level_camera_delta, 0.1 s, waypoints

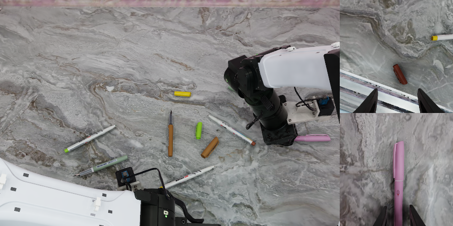R 259 707 393, 51 86 -1, 4 -3 -100, 29. L -58 669 169, -13 94 33, 94 1 34, 55. Camera 724, -1 84 54, 100 1 0

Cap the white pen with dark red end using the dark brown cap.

R497467506502500501499 L500500500500501499499
